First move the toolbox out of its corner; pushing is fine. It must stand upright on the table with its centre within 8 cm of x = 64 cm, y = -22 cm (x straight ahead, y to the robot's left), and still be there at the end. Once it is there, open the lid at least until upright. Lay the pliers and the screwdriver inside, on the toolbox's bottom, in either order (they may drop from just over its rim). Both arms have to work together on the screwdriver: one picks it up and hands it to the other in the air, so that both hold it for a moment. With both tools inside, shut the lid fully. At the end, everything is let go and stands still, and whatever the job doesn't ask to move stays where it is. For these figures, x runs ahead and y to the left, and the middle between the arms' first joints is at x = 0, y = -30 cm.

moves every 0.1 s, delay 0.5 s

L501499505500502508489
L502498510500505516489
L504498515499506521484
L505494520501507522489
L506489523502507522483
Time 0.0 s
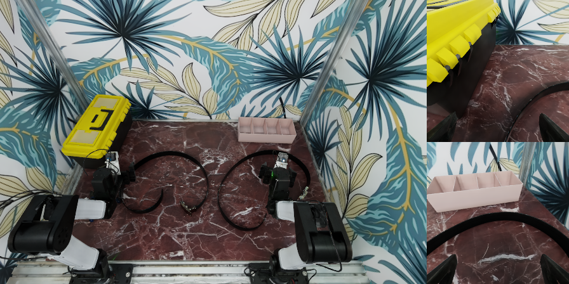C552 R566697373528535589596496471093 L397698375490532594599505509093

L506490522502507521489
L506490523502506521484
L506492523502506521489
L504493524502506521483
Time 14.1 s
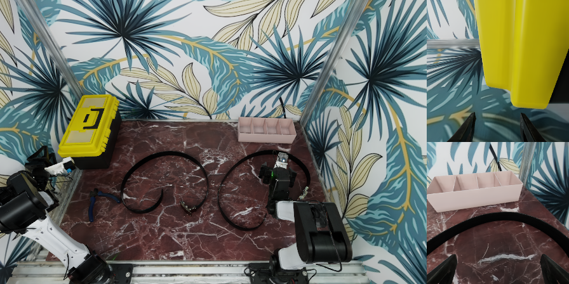C552 R566697373528535589596496471093 L332678378488494599495600506050

L515524513493505494500
L513523510493505495500
L512517506495504496500
L509509503497503498500
L506503501
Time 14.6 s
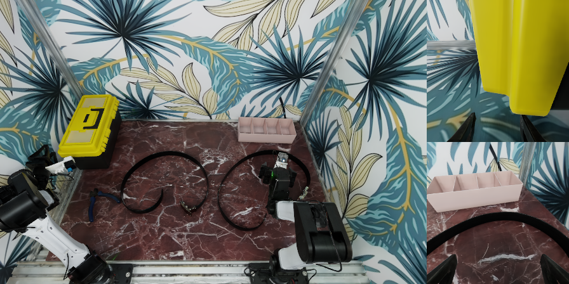C552 R566697373528535589596496471093 L332678380489494599495600505050

L504501500
L503500499
L503499499
L503499499
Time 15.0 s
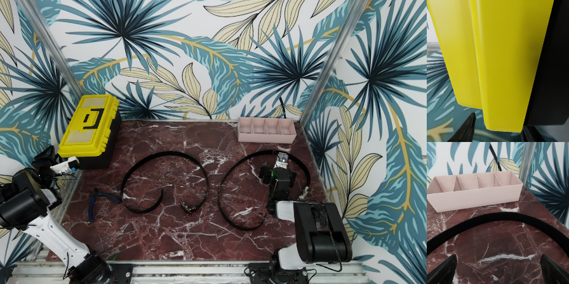C552 R566697373528535589596496471093 L334684382491500600500600500050

L502499499
L502499499
hold
hold
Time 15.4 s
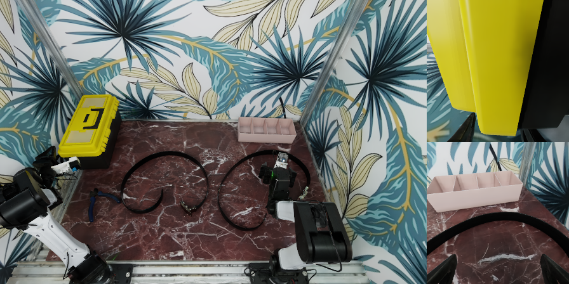C552 R566697373528535589596496471093 L334684382491501600501600499050

L500498500
L500497500
L500497500
L511497500501504501500
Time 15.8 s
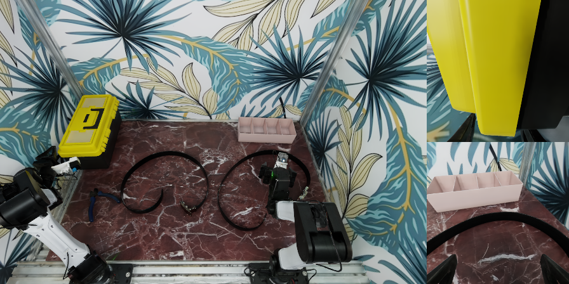C552 R566697373528535589596496471093 L335685382492501600501600499050

L523496499502508502500
L535496502501513501500
L546493507502517501500
L554490507502520502500
L559490504502522501500
L558491500502522501500
